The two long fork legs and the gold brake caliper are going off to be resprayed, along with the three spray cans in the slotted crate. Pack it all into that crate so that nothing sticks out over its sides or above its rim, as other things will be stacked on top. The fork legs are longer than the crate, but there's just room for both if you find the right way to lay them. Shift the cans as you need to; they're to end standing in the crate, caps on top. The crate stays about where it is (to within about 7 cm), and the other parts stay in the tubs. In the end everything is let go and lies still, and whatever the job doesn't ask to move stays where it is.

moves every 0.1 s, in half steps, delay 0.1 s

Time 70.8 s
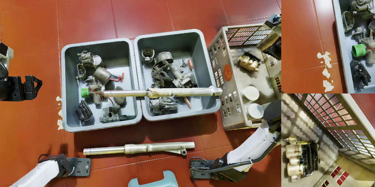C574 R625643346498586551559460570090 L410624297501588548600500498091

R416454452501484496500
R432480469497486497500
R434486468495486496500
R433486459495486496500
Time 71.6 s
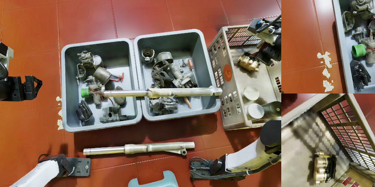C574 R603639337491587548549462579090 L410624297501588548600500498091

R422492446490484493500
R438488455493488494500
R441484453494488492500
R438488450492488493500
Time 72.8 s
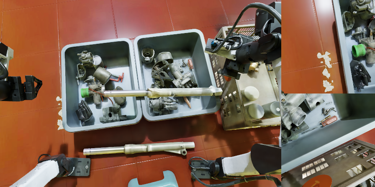C574 R569639322483593533526472592090 L410624297501588548600500498091

R429496444489490495500
R449494454491494495500
R453492453493494496500
R448492451491494495500
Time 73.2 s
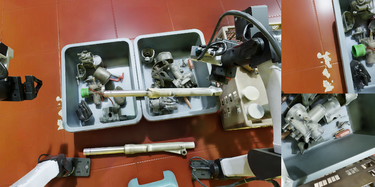C574 R558639317482595527519476595090 L410624297501588548600500498091

R433492445491490495500
R450490456493494494500
R454488459495494494500
R450488458495494494500
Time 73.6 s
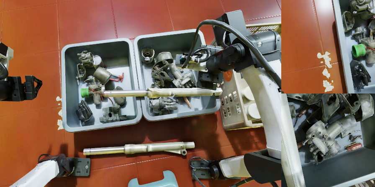C574 R547640311481596520511482598090 L410624297501588548600500498091

R438488457493492496500
R452486465495494496500
R461486476497496497500
R466494480497498495500
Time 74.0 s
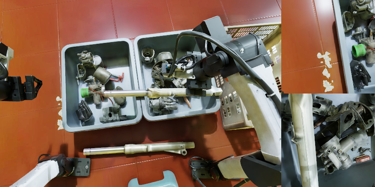C574 R536639304481597515504485599090 L410624297501588548600500498091

R466496480495498494500
R472496481495498494500
R481494488
R486494490499500496500
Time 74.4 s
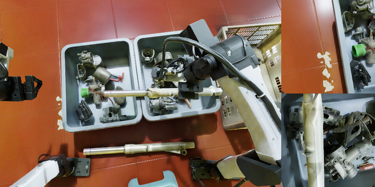C574 R530640302481597512500488599090 L410624297501588548600500498091

R488494490499500496500
R488494490497500495500
R488494490497500495500
R488496490499498496500
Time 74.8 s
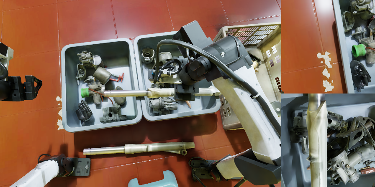C574 R527639301481598511499489599090 L410624297501588548600500498091

R494494492
R500494494
R503494497
R503494497
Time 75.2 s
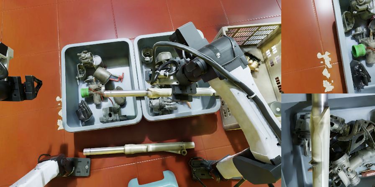C574 R526640300481598510498489599090 L410624297501588548600500498091

R503494497
R503494497
R505494497
R504496499
R504498499
hold
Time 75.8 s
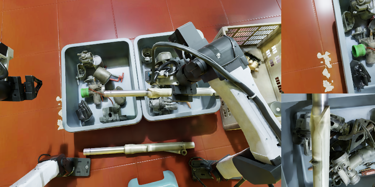C574 R526639300482598511498489599090 L410624297501588548600500498091

hold
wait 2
R499520498495500496475
R496544499490500493475
R493574496484500489489
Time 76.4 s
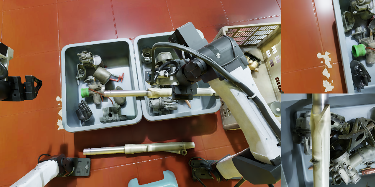C574 R526640299483598510498490599066 L410624297501588548600500498091

R493594496481500488500
R496592493481500488500
R500564494486502492500
R500552492492502493500
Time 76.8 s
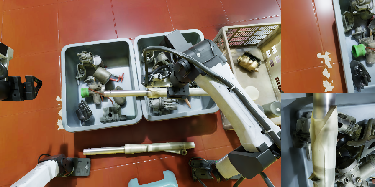C574 R524651300488599502498498600066 L410624297501588548600500498091

R500548494495500496500
R500550492495500496500
R502544492
R502538492
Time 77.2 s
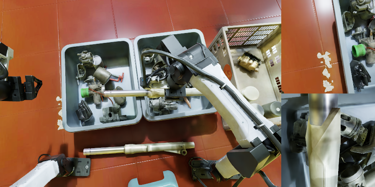C574 R524657300489599501498499600066 L410624297501588548600500498091

R503534490
R503530490
R503528490
R502528492
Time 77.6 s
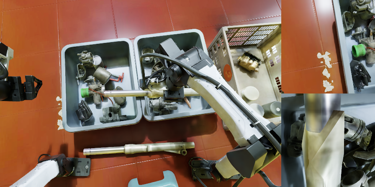C574 R523662300489599500498500600066 L410624297501588548600500498091

R502526492
R505520491
R505514491
R505512491
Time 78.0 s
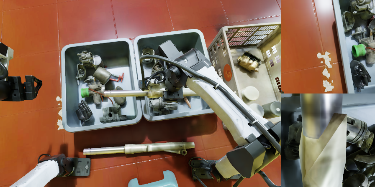C574 R523663300489599500498500600066 L410624297501588548600500498091

R504512493
R504512493
R505512491
R504512493
R504512493
R504510493
R504510493
R504510493
R504510493
R504510493
R502508494
R501502496
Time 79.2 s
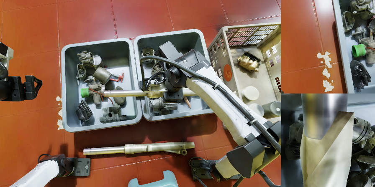C574 R524665299490600499498501600066 L410624297501588548600500498091

hold
hold
hold
R501500498500500500460
R501498498500500500460
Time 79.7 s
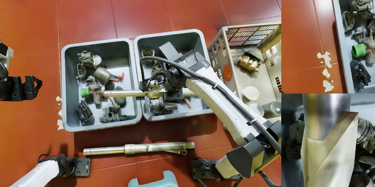C574 R524665299490600499498501600055 L410624297501588548600500498091

R501498498500500500460
R500498500500500500464
R501498498500500500465
R501498498500500500465
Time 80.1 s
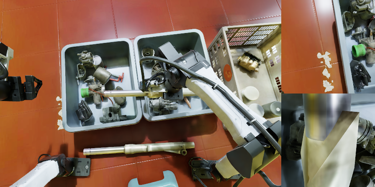C574 R524665299490600499498501600036 L410624297501588548600500498091

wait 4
R498476499503500503490
R498454499507500506490
R493430502510500509490
R491406503515498513490
R485384514526498518490
R476368531539500524490
R478358533551500524490
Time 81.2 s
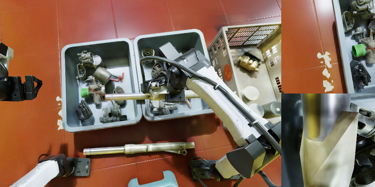C574 R525662296493600495498505600036 L410624297501588548600500498091

R483350530562502523490
R490340528569502520490
R495358525559502520490
R502364521556504516490
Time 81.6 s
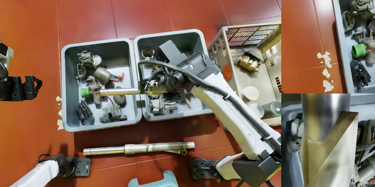C574 R523653299490599513497487599036 L410624297501588548600500498091

R504388522546504514490
R502402521540504514490
R504410516533504516490
R502414513529504515490
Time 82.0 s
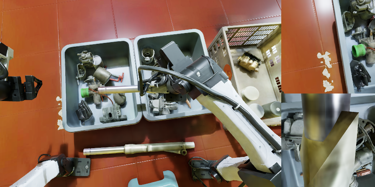C574 R523648299490597522497478597036 L410624297501588548600500498091

R500414513528502517490
R500414513528502517490
R500414513528502517490
R500414513528502517490
R500414513528502517490
R500414513528502517490
R500414513528502517490
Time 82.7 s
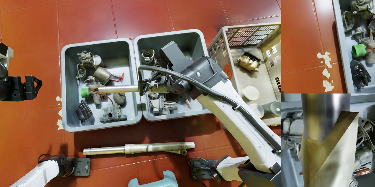C574 R523648300490597523497477597036 L410624297501588548600500498091

R501418511527502514490
R502430509523502513490
R499448510516500509490
R495466511510500507490
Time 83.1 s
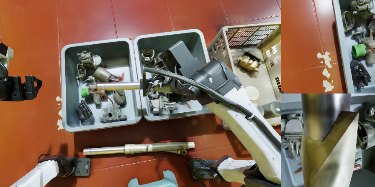C574 R523641300486594531499469595036 L410624297501588548600500498091

R495472511509500505490
R495474511509500505490
R495474511509500505490
R522470519508508507490
R548466527508516509490
R571460534507522511490
R588456534507526511490
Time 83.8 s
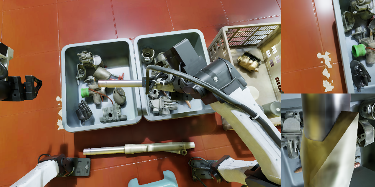C574 R527640302486594531504469595036 L410624297501588548600500498091

R590458529505524510490
R556464516505514510490
R551464519507512511490
R554462522507512512490
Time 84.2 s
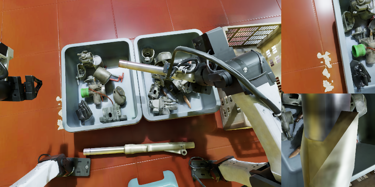C574 R541638306491594533520469593036 L410624297501588548600500498091

R568460524506516514490
R556458523507512511490
R558456523509514511490
R559458526509514511490
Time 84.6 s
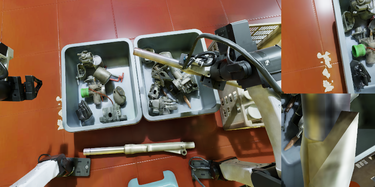C574 R552636309492594533531471590036 L410624297501588548600500498091

R567460528509516513490
R553466526507510511490
R552470528505510510490
R554476530505510512490
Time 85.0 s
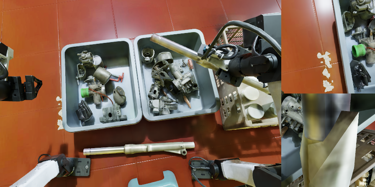C574 R564632311494593537543469585036 L410624297501588548600500498091

R563480540502514515490
R549490538500510513490
R551494538500512513490
R553494539500512513490
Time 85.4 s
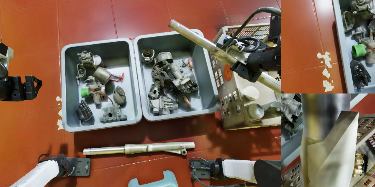C574 R575629314495592538553470579036 L410624297501588548600500498091

R565488542504514516490
R551490538504510514490
R554494537504512514490
R556496537504512516490
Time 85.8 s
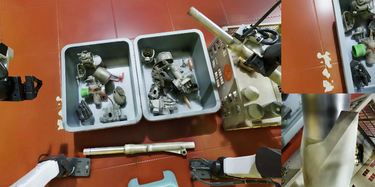C574 R586628318497592539563471573036 L410624297501588548600500498091

R565494542505514518490
R551496538506510516490
R552502536507512519490
R554504537508512521490
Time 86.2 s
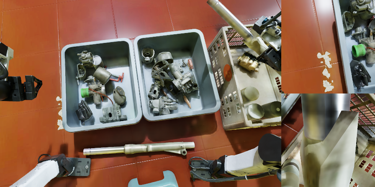C574 R598627321499592539572473564036 L410624297501588548600500498091

R565504542510516524490
R550502536508512521490
R527520523507502533490
R504534514509492548490
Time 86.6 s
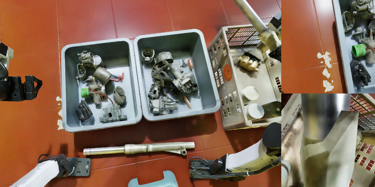C574 R609628325498591541579476557036 L410624297501588548600500498091

R491548508510484559490
R484568504510478565490
R486584504512478558490
R486588504516478551490
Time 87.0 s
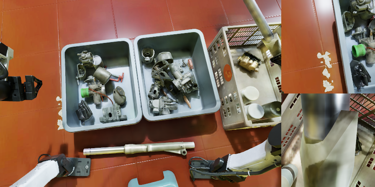C574 R613638323479589541582493557036 L410624297501588548600500498091

R485578502520480544490
R476544497520484539490
R475522499523486534490
R474508505526488531490
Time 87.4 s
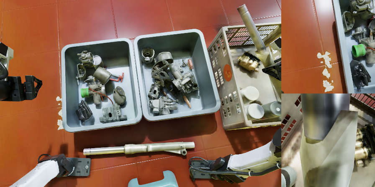C574 R616652321470587540580500559036 L410624297501588548600500498091

R474506505527490529490
R472500502525490528490
R472492502525492528490
R472482504526492526490
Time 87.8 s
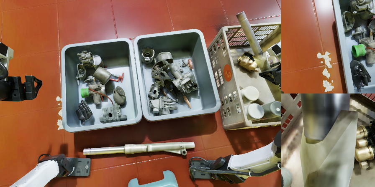C574 R618659320467585541580501561036 L410624297501588548600500498091

R469478505526492526490
R469478505526492526490
R469478507526494526490
R471476506526494526490
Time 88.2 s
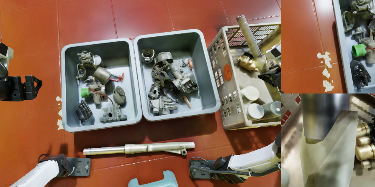C574 R619663319466584542579501561036 L410624297501588548600500498091

R469470505526494526490
R466466509526494526490
R466462511524494524490
R464460510524494524490
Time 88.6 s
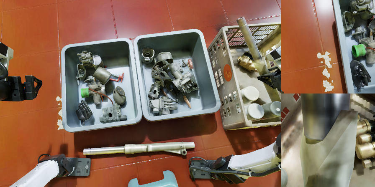C574 R619665319466584543579501561036 L410624297501588548600500498091

R464458510524494524490
R464458510524494524490
R464458510524494524490
R464458510524494524490
R466456511524494524490
R466456511524494524490
R465456513524494524490
R468472503522494523490
R472488496519494520490
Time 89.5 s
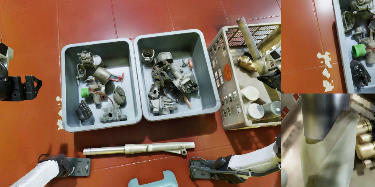C574 R619665318466584543579501561036 L410624297501588548600500498091

R474504488515492519490
R479510486513494519490
R481518488509494513490
R481524492505494510490
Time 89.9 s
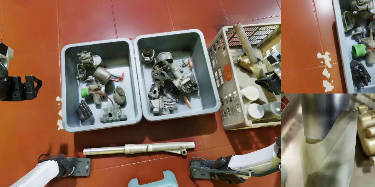C574 R620670316466585540579502561036 L410624297501588548600500498091

R476536495496494505490
R473548500491496502490
R469560499483496501490
R465570498477494500490
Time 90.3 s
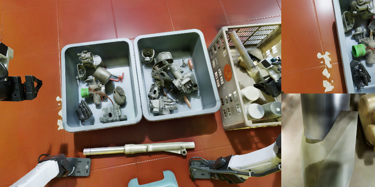C574 R621677314474590535579499561036 L410624297501588548600500498091

R472558496484496506490
R473566492481498509490
R472570488479496508490
R470570487479496508490
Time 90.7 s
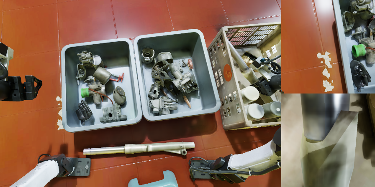C574 R621683314481595525579500561036 L410624297501588548600500498091

R470558489485496510490
R470556487486494513490
R469556485485494514490
R470560483483494514490
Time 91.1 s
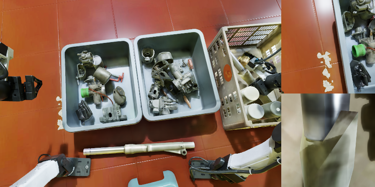C574 R621687315485597520580499560036 L410624297501588548600500498091

R468560482483494514490
R468562480483494514490
R469562478481494513490
R467562478481494515490
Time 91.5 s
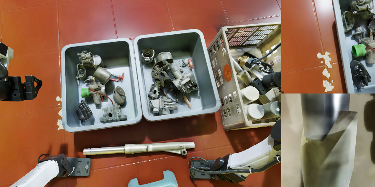C574 R621689315488598517580499560036 L410624297501588548600500498091

R468558476483494516490
R468556476485494516490
R468556476485494516490
R468556476485494516490
R468556476485494516490
R468556476484494518490
R469556476485494516490
R469554478485494516490
R469554478485494516490
R469554478485494516490
R469554478485494516490
R469554476485494516490
R471554479485494516490
R471552479485494516521
R472552481487494515521
R472552481487494515517
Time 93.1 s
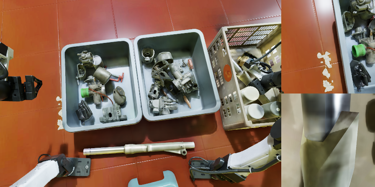C574 R619692315487598514579502562055 L410624297501588548600500498091

R481534480490498512500
R487526480491500510500
R490526478491502510500
R490526478491502508500
